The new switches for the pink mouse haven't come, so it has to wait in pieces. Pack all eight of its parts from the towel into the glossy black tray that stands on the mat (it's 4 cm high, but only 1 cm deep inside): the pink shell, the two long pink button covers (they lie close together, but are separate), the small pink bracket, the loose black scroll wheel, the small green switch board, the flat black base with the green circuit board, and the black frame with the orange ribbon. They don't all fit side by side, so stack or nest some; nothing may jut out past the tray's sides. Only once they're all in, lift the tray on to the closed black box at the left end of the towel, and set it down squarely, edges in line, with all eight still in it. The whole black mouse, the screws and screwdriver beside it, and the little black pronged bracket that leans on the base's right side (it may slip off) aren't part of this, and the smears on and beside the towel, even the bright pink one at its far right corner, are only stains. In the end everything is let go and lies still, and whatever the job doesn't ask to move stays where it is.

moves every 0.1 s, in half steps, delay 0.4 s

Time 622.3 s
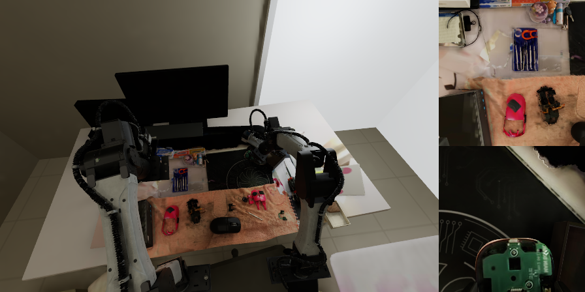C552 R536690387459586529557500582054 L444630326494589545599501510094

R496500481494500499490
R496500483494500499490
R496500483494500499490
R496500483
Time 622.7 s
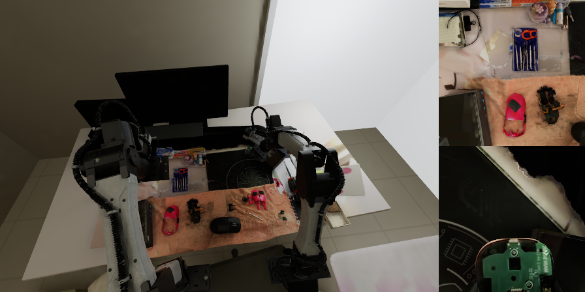C552 R537690388460586531558498582054 L444630326494589545599501510094

R497498488
R499498490
R501496494
R500496496
R500496498
R500494498
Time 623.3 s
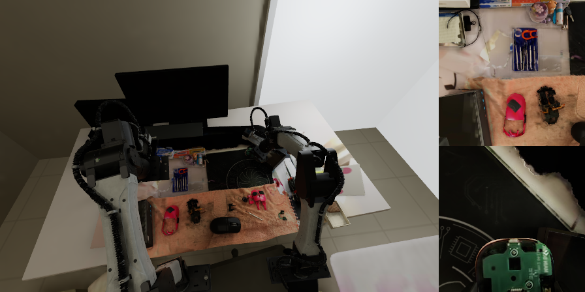C552 R536690387460587528557500582054 L444630326494589545599501510094

R500494500
R500494500
hold
hold
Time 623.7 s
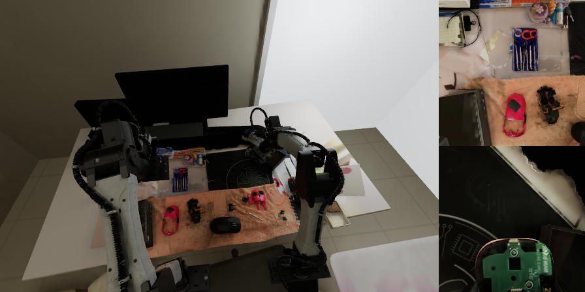C552 R536690386460587528557500582054 L444630326494589545599501510094

hold
hold
R510498515500508500490
R523494531500516502490
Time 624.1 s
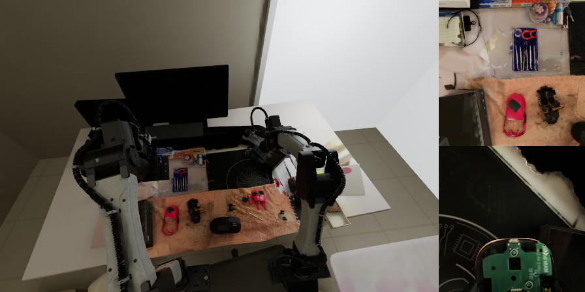C552 R536689386460587528558500582054 L444630326494589545599501510094

R537494550500526502490
R547494569500532500490
R552504576500534500490
R553528570496534500490
R538544542492524499490
R523540529494514499490
